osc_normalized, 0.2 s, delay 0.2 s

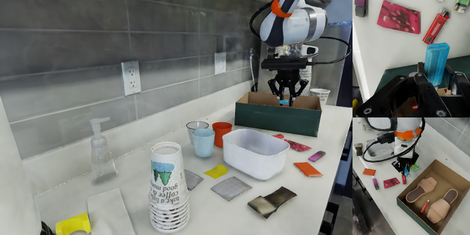R 456 -281 145, -4 -9 -100, 98 17 -6, 26. Camera 84 534 373, 75 -58 -32, -62 -79 -4

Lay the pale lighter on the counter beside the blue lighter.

[-0.035, 0.188, -0.203, -0.129, -0.007, -0.105, 1.00]
